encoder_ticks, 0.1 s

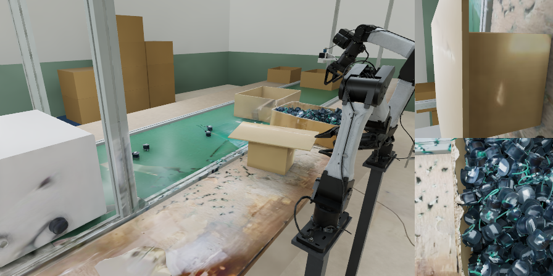R joints -13 77 98 -84 -7 -12, 278 -353 315, 47 2 -89, 2 -100 -1, 95. L joints -91 106 63 -48 -71 -9, 155 -2 133, 95 -1 -33, -32 -12 -94, 60. Camera -184 967 513, 65 -67 -36, -72 -69 0
1902,2927,3159,1098,1972,1909,95,1015,3253,2763,1496,1243,1948,60

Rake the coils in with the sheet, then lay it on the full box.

1902,2927,3159,1098,1972,1909,95,1075,3193,2691,1731,1254,2174,60
